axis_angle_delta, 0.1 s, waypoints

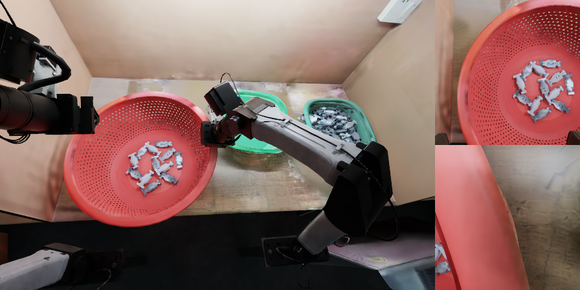R 326 -39 128, 20 36 -91, 10 -93 -35, 20. L 274 253 325, 49 -2 -87, 1 -100 2, 92. Camera 8 13 706, 46 -13 -88, -7 -99 11

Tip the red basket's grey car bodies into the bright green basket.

right position: 0.6 0.6 3.0; rotation: 0.76 -0.65 0.01 4.8; gripper: 0.0
left position: 0.0 0.0 0.0
